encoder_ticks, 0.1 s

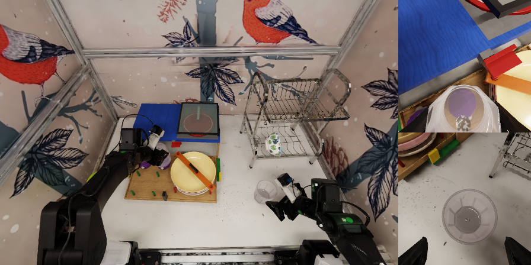R joints -1 35 23 -38 -26 -29, 200 -234 111, 57 43 -71, 60 -80 -1, 89. L joints -2 85 56 -19 21 21, 392 235 149, 61 -36 -71, -51 -86 0, 69. Camera -48 61 797, 64 0 -77, -1 -100 -1
2035,2452,2307,1612,1753,1721,89,2025,3013,2681,1831,2282,2292,69

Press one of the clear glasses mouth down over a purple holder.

2035,2451,2307,1615,1754,1722,90,2024,3039,2641,1902,2278,2288,58
